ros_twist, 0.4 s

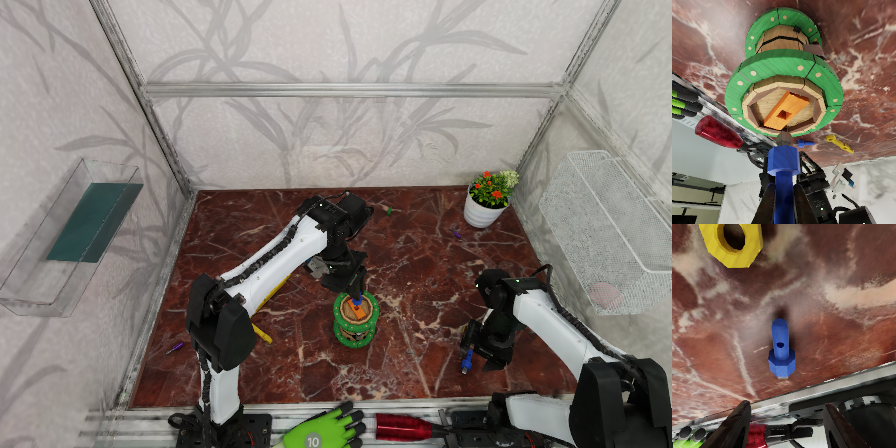R 130 -266 59, -22 16 -96, -53 -85 -2, 50. L 238 10 192, -21 -37 -90, 86 -51 1, 12. Camera -124 66 885, 63 -1 -78, -1 -100 1

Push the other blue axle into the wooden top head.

right_twist: {linear: {x: 0.001, y: 0.004, z: -0.038}, angular: {x: -0.01, y: 0.04, z: 0.02}}
right_gripper: {position: 0.050}
left_twist: {linear: {x: 0.000, y: 0.000, z: 0.000}, angular: {x: 0.00, y: 0.00, z: 0.00}}
left_gripper: {position: 0.000}
